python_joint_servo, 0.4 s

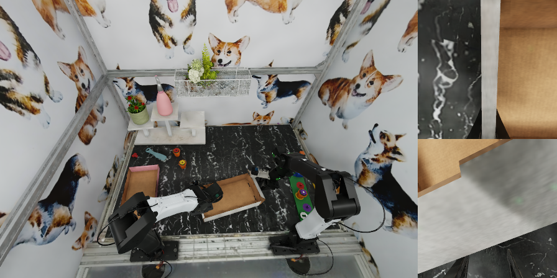R joints 3 94 57 -52 -27 -76, 266 -209 59, -3 46 -89, 98 -14 -11, 43. L joints -56 87 47 -42 -11 -69, 172 105 36, 23 1 -97, 23 -97 4, 8. Camera -121 78 895, 65 -3 -76, -4 -100 0
right.servo_j([0.060, 1.646, 0.994, -0.914, -0.477, -1.330])
right.gripper.move(0.043)
left.servo_j([-0.974, 1.521, 0.814, -0.738, -0.189, -1.208])
left.gripper.move(0.008)

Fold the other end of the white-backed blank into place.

right.servo_j([0.140, 1.649, 1.135, -1.051, -0.386, -0.868])
right.gripper.move(0.044)
left.servo_j([-0.969, 1.528, 0.800, -0.763, -0.212, -1.201])
left.gripper.move(0.000)
